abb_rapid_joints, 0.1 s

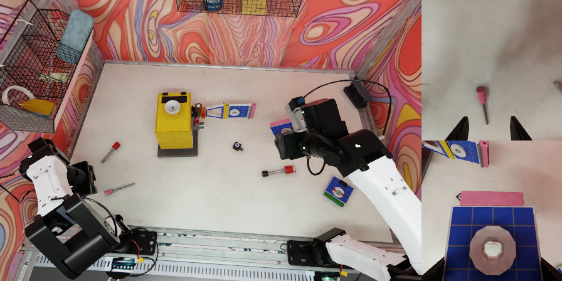R joints 28 67 70 -58 5 7, 269 -174 231, 54 19 -82, 34 -94 0, 78. L joints 45 69 46 -64 9 -66, 150 419 75, 13 -7 -99, 93 35 10, 41. Camera -87 24 853, 48 3 -88, 6 -100 0
T_ROB_R: MoveAbsJ [28.3,67.1,70.3,-58.2,4.5,7.2], vmax, fine, tool0;
T_ROB_R: g_MoveTo 77.7;
T_ROB_L: MoveAbsJ [45.0,69.3,45.7,-63.7,8.5,-65.6], vmax, fine, tool0;
T_ROB_L: g_MoveTo 41.4;

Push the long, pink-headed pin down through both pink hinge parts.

T_ROB_R: MoveAbsJ [28.3,67.2,70.5,-58.3,4.5,7.2], vmax, fine, tool0;
T_ROB_R: g_MoveTo 35.7;
T_ROB_L: MoveAbsJ [46.3,72.9,46.5,-66.7,11.4,-67.8], vmax, fine, tool0;
T_ROB_L: g_MoveTo 41.1;
